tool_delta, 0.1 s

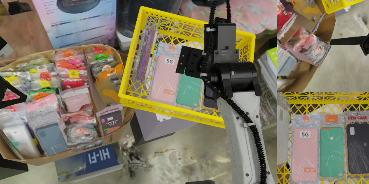R 224 691 308, 9 86 51, 98 1 -19, 94. L -247 676 212, 67 74 5, 65 -56 -52, 93. Camera 928, 8 95 30, 100 -8 0

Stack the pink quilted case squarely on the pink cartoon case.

done
